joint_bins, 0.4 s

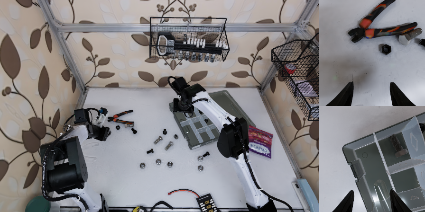R joints 30 145 140 -64 7 31, 500 -33 85, 37 8 -93, -1 -100 -9, 53. L joints 16 97 55 -21 19 32, 384 361 55, 52 -19 -84, -35 -94 0, 54. Camera -121 64 881, 63 2 -78, 1 -100 -1

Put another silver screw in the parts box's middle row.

147 125 121 110 144 183 144 128 128 128 128 128 128 147
